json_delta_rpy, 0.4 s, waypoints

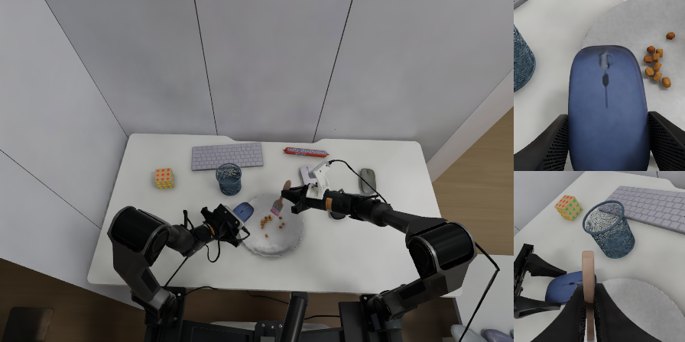R 302 -39 196, 37 83 -42, 71 -54 -45, 5. L 260 123 71, 55 -50 -66, -68 -73 -1, 56. Camera -109 46 1029, 50 1 -86, 2 -100 0

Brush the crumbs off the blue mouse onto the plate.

{"right": {"position": {"x": -0.2, "y": -0.1, "z": -0.2}, "rotation": {"roll": 0.1, "pitch": 0.0, "yaw": 0.1}, "grip": 0.00}, "left": {"position": {"x": 24.0, "y": 61.3, "z": -4.3}, "rotation": {"roll": 0.4, "pitch": 0.9, "yaw": 15.4}, "grip": 0.15}}
